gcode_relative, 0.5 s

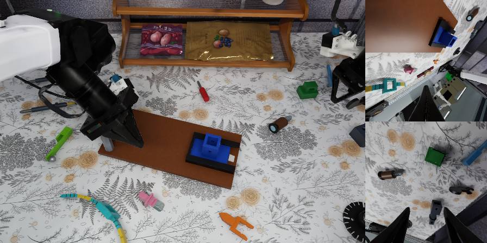R 402 -375 105, 1 8 -100, 47 -88 -7, 65. L 264 78 127, -31 -59 -74, 13 -80 58, 0. Camera -30 4 590, 59 -2 -81, -2 -100 1

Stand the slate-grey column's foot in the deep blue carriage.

T1 G91 G1 X-18.1 Y-32.4 Z-3.2 A-5.5 B6.6 C-3.5 S65.3
T2 G91 G1 X-0.3 Y0.1 Z-0.3
